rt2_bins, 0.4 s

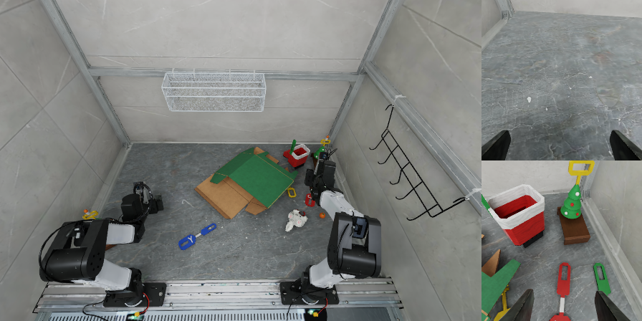R 429 -404 135, 78 -28 -57, -28 -96 9, 57. L 361 339 56, 88 11 -47, 13 -99 0, 94. Camera -124 -42 876, 65 -2 -76, -1 -100 2

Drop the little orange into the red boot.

0 97 111 119 135 142 164 100 128 128 128 128 128 128 0
